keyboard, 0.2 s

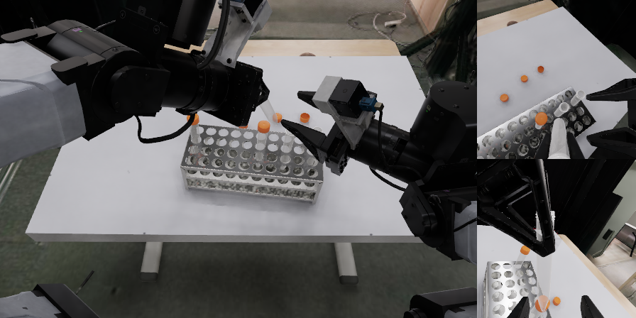R 83 342 331, -81 8 58, 51 -40 76, 45. L 25 317 341, 60 61 53, 75 -19 -63, 15. Camera 549, 0 81 59, 100 0 0

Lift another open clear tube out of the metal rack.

L> d3 f1 s2 i1 l1 x15
